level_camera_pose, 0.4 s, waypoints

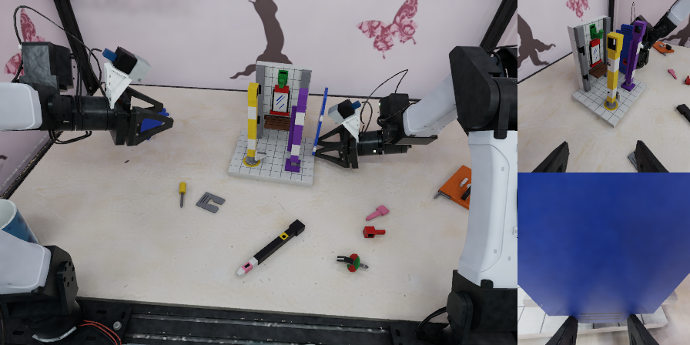R 163 503 620, -92 32 22, 23 0 97, 43. L -172 352 520, 83 31 47, 49 1 -87, 58. Camera 543, 2 69 72, 100 -3 0
R541626405408532522523500597043 L457588380583531547549501413058

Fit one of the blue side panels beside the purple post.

R538623404405526518519499598000 L457588380583531547549500413059
